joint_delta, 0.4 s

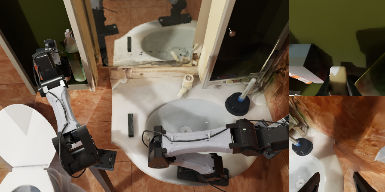R joints -83 38 55 -64 -24 -24, 97 -406 251, 49 -56 -67, -75 -67 0, 58. L joints 35 58 47 -19 12 9, 297 397 233, 80 31 -52, 34 -94 -4, 26. Camera -271 -38 1051, 49 8 -87, 15 -99 0

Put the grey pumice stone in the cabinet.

R500500500500500500499 L501514475513498496495
